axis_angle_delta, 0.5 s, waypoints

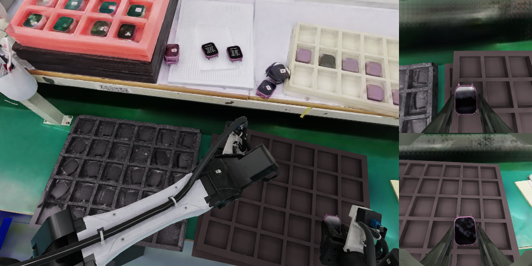R 218 -342 130, 71 -8 -70, -8 -100 4, 39. L 370 -83 119, 62 -8 -78, -11 -99 2, 38. Camera 170 -23 699, 40 6 -92, 14 -99 0

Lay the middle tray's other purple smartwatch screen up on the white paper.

right position: 2.1 2.0 3.1; rotation: 0.10 -0.14 0.98 1.7; gripper: 0.0
left position: 1.3 4.0 8.3; rotation: -0.36 -0.66 -0.66 6.2; gripper: 0.0
